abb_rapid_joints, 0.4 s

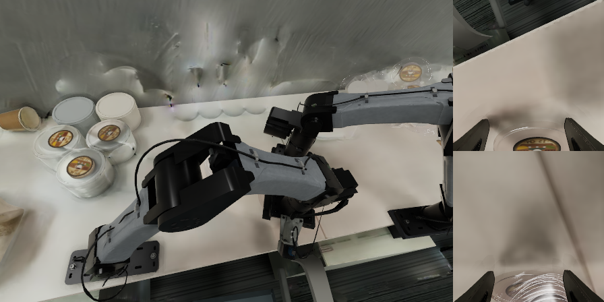R joints 62 131 102 -63 -9 86, 182 -40 23, -14 5 -99, -42 -91 1, 74. L joints -83 129 98 -58 -3 115, 59 2 13, 5 -2 -100, 32 95 0, 81. Camera -101 220 594, 55 -13 -82, -14 -99 7
T_ROB_R: MoveAbsJ [61.7,130.6,102.3,-63.1,-8.8,86.2], vmax, fine, tool0;
T_ROB_R: g_MoveTo 73.6;
T_ROB_L: MoveAbsJ [-83.3,129.2,97.9,-57.6,-2.6,115.3], vmax, fine, tool0;
T_ROB_L: g_MoveTo 81.5;

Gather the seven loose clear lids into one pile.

T_ROB_R: MoveAbsJ [60.0,131.9,103.7,-63.9,-9.7,83.7], vmax, fine, tool0;
T_ROB_R: g_MoveTo 73.7;
T_ROB_L: MoveAbsJ [-84.1,128.8,98.2,-59.0,-2.5,113.9], vmax, fine, tool0;
T_ROB_L: g_MoveTo 81.6;
